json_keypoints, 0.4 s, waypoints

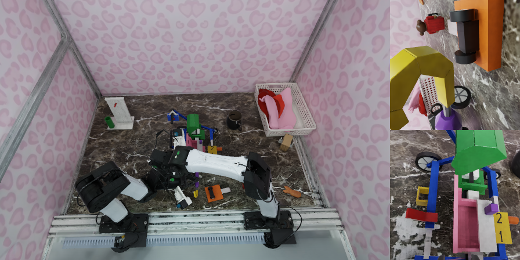R 256 36 185, 76 -17 -63, -1 -97 25, 21. L 161 3 75, 18 -92 -36, 0 36 -93, 15. Camera -178 11 986, 55 -1 -83, -2 -100 0
{"right": {"points": [165.4, 56.5, 260.8, 256.5, 55.8, 180.1, 256.3, 16.2, 190.5]}, "left": {"points": [139.6, 113.1, 117.2, 161.6, 9.5, 58.1, 161.4, -3.3, 91.0]}}

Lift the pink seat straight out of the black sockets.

{"right": {"points": [165.2, 56.6, 263.9, 257.1, 57.5, 184.1, 256.7, 18.2, 193.5]}, "left": {"points": [139.6, 113.1, 117.2, 161.5, 6.7, 65.2, 161.5, -0.6, 83.8]}}
